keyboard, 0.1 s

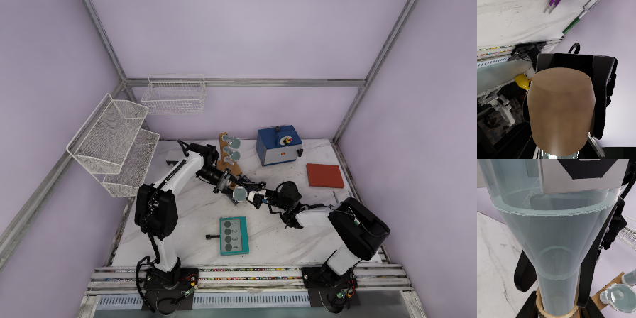R 16 678 397, -95 -6 30, 26 -63 73, 36. L 11 650 374, 87 33 -37, 50 -57 66, 28. Camera 882, 1 78 63, 100 -1 0

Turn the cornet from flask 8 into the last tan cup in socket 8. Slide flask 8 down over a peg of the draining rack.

R> a1 f3 w3 x12 L> r4 s2 x14
